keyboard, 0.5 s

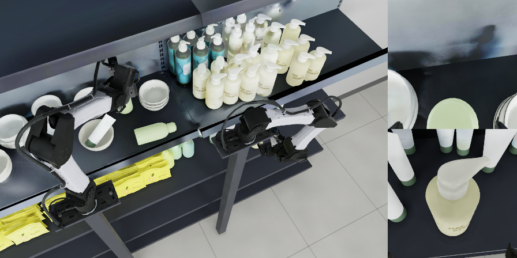R 368 1467 857, -31 56 77, 93 1 36, 90. L -277 964 801, -24 61 75, 96 2 29, 73. Camera 1116, 0 84 54, 100 0 0

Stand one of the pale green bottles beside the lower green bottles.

L> a2 f6 w8 x1
